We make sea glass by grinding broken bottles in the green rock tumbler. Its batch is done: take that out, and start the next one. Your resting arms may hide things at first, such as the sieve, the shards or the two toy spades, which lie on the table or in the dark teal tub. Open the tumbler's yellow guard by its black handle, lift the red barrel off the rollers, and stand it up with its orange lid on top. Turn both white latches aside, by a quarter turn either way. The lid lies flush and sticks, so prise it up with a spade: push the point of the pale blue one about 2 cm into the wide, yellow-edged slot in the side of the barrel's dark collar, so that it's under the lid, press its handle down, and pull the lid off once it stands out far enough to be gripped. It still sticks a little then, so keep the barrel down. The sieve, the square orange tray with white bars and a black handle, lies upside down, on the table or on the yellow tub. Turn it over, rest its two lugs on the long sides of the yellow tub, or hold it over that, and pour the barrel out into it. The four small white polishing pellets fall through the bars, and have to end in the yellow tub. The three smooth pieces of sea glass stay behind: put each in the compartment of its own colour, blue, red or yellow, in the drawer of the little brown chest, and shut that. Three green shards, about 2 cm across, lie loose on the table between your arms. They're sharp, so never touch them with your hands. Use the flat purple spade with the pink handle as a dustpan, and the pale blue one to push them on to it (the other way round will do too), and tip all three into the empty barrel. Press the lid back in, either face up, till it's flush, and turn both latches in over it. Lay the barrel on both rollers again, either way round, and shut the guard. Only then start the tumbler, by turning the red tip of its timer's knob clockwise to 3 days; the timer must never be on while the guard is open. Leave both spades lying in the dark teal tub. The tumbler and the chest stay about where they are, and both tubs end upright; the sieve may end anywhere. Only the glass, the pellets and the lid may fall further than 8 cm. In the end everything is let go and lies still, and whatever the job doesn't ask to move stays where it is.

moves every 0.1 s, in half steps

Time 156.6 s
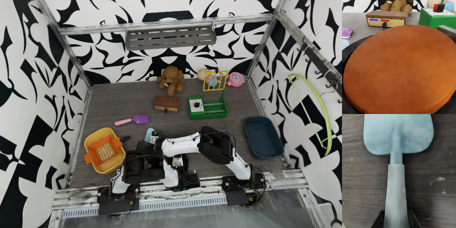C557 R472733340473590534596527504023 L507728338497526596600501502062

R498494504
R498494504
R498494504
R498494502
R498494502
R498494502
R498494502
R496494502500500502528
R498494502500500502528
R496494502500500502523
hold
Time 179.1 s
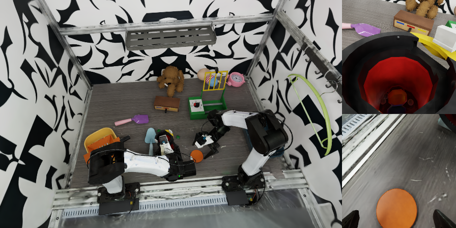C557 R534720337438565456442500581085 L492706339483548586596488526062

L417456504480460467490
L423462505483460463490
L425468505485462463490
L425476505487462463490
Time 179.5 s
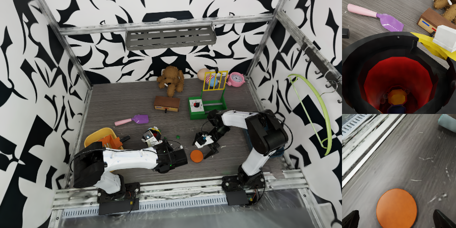C557 R534720337438565456442500581085 L480702340476562575585476547062

L424484503486462465490
L422490502486462465490
L424492503488464465490
L428492503491464463490
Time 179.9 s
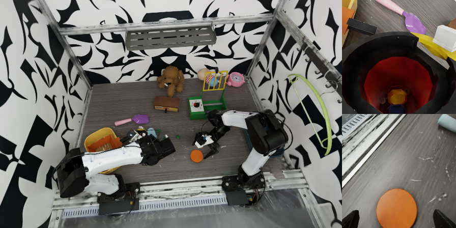C557 R534720337438565456442500581085 L468702340474573563568467566062

L432492503491466461490
L433494505493466461490
L435496505495466462490
L439494508497470462490
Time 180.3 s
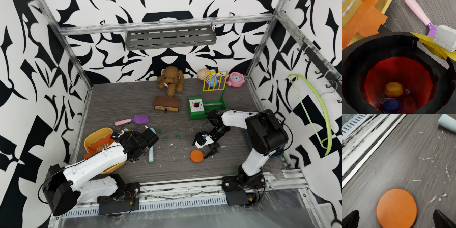C557 R534720337438565456442500581085 L454702340476582552544461581062

L443494510499472460490
L445490512501472460490
L451486515505474460490
L465484520509480459490
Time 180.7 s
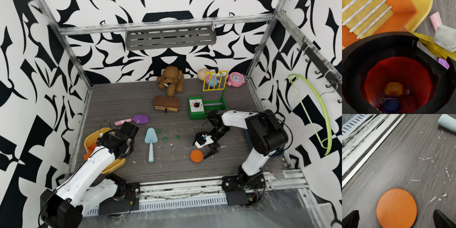C557 R534720337438565456442500581085 L442703339481588543516459590062

L474484524511486459490
L488486529515492459490
L498486534519496459490
L503484538523498460490
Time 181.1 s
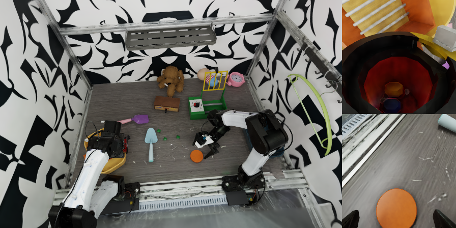C557 R534720337438565456442500581085 L436705339493591540496459591062

L501478540527496462490
L501474542528498466490
L503470542530500472490
L501468540530502476490
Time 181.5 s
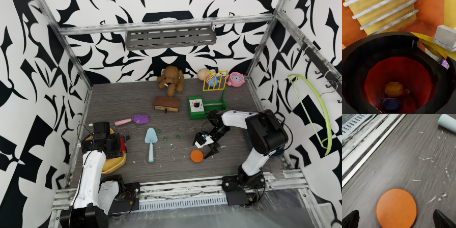C557 R534720337438565456442500581085 L435706339506590543482458589062

L499466540529500480490
L495464540527500482490
L495464538527500482490
L493466538527498482490
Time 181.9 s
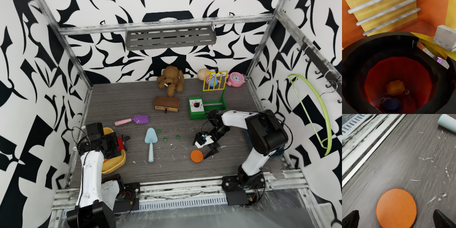C557 R534720337438565456442500581085 L434705340514587547473458586062

L491466537527498482490
L491468535527498482490
L489468535527498482490
L490466533529500484490
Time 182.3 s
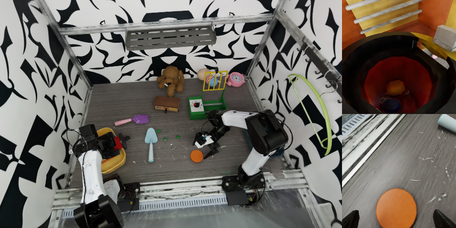C557 R534720337438565456442500581085 L432704341520583551463458583062

L490466533529500484490
L490464531529500484490
L490464531529500484490
L490464531529500484490
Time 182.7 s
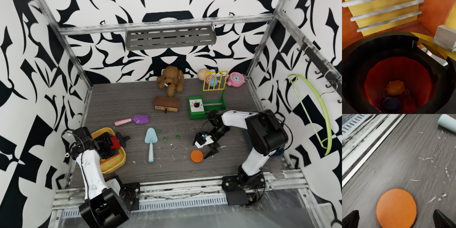C557 R534720337438565456442500581085 L430703342526579556454459579062

L490464529529500486490
L490464527529500486490
L488464527529498486490
L486464525529498484490
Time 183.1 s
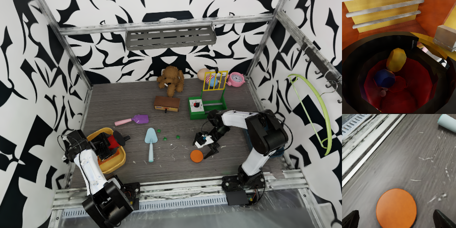C557 R534720337438565456442500581085 L428702342530573561446460574062

L486464525529498484490
L484464523531498482490
L484464521533496480490
L489466519531500488490
